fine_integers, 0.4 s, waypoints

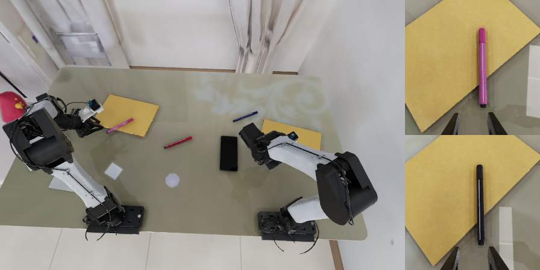R 246 -281 70, 35 -51 -79, -86 -51 -4, 31. L 349 445 73, 41 -45 -79, -79 -61 -5, 30. Camera -127 -1 869, 49 1 -87, 4 -100 1
24637,-28100,7015,23609,-13614,8482,3096,34917,44477,7299,24774,-12409,8762,3046

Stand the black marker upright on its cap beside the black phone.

24433,-28955,7292,23211,-13187,8596,3028,34894,43342,7296,24234,-12048,8930,2986
